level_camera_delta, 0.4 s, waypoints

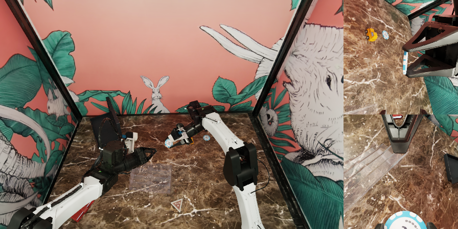R -19 698 483, -82 54 -22, -47 -41 78, 38. L -95 683 424, 75 33 57, 52 -83 -20, 28. Camera 893, -1 73 69, 100 2 0

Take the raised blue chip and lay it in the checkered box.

R487504480492491505494 L500500500500500500499
